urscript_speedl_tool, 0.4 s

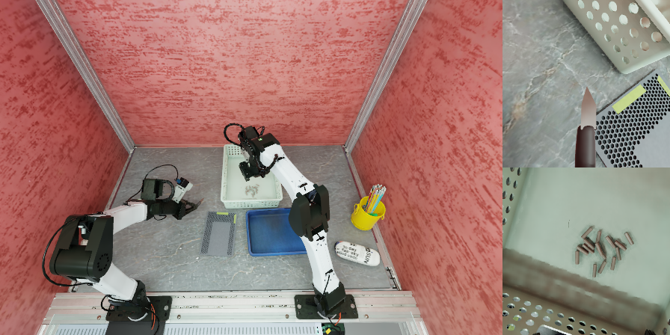R 4 732 567, -12 96 26, 91 1 41, 56. L -232 820 475, 68 64 37, 69 -37 -62, 9. Camera 888, 0 77 64, 100 0 0

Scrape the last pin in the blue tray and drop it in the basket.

speedl(in_tool([-0.001, 0.001, 0.000, -0.01, 0.00, 0.01]), a=5) # right
rq_move(103) # right
speedl(in_tool([-0.036, -0.062, -0.056, 0.22, -0.35, 0.51]), a=5) # left
rq_move(255) # left
